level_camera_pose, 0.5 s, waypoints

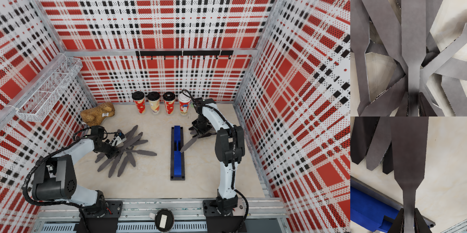R 148 765 505, 1 100 -4, 66 -3 -75, 14. L -351 831 426, 30 91 29, 70 0 -72, 14. Camera 883, 0 76 64, 100 1 0
R537691376501600496566497425014 L412708357530591529570500428014

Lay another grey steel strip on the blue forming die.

R547692383499600498539498408000 L414697357522593530582499443000
